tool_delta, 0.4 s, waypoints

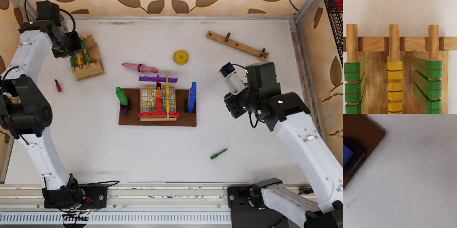R 183 685 295, -26 85 46, 82 -6 57, 21. L -365 760 524, 1 92 40, 95 -13 30, 23. Camera 856, 0 94 33, 100 0 0

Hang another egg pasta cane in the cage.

R500500500500500500501 L491497515502496499501
